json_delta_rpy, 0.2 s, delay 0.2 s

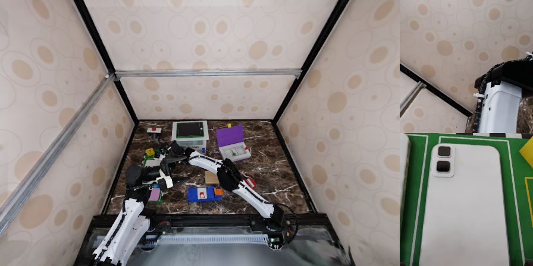R 330 285 34, 9 71 -70, 100 -6 7, 85. L 149 117 329, 11 -99 10, -60 -15 -79, 91. Camera -130 60 887, 64 -1 -76, -1 -100 0

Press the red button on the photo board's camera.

{"right": {"position": {"x": -9.3, "y": -12.5, "z": 6.8}, "rotation": {"roll": -0.6, "pitch": 0.3, "yaw": -1.0}, "grip": 0.91}, "left": {"position": {"x": 16.1, "y": 10.9, "z": -5.0}, "rotation": {"roll": 1.6, "pitch": 3.9, "yaw": 3.9}, "grip": 0.64}}
